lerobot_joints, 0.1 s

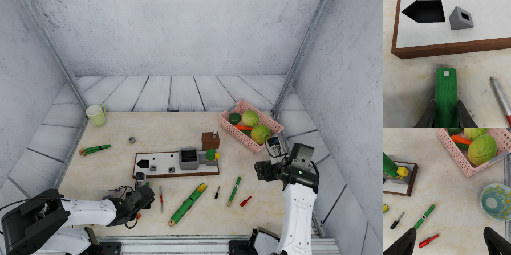R joints -25 56 52 -50 -23 -28, 259 -355 201, 66 12 -75, 17 -98 0, 82. L joints -52 81 19 5 -31 -38, 231 148 14, 69 -5 -72, -7 -100 0, 25. Camera -127 -64 881, 65 0 -76, -1 -100 0
{"right_j1.pos": -25.0, "right_j2.pos": 55.9, "right_j3.pos": 52.1, "right_j4.pos": -50.3, "right_j5.pos": -23.0, "right_j6.pos": -28.0, "right_grip.pos": 89, "left_j1.pos": -51.9, "left_j2.pos": 81.4, "left_j3.pos": 19.0, "left_j4.pos": 5.2, "left_j5.pos": -31.2, "left_j6.pos": -38.5, "left_grip.pos": 27}

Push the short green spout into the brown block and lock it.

{"right_j1.pos": -24.3, "right_j2.pos": 55.0, "right_j3.pos": 51.0, "right_j4.pos": -48.8, "right_j5.pos": -23.0, "right_j6.pos": -29.1, "right_grip.pos": 89, "left_j1.pos": -51.8, "left_j2.pos": 79.2, "left_j3.pos": 20.0, "left_j4.pos": 1.7, "left_j5.pos": -31.0, "left_j6.pos": -38.7, "left_grip.pos": 0}
